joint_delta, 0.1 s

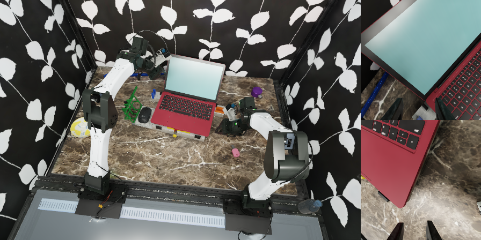R joints 6 93 56 -38 -33 1, 308 -181 80, 15 56 -81, 18 -82 -54, 26. L joints -12 129 125 -46 26 38, 550 114 202, 48 -55 -69, -82 -55 -13, 36. Camera -175 -28 909, 54 4 -84, 9 -100 2

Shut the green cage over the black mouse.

R494497527474548402501 L533511576337540650501
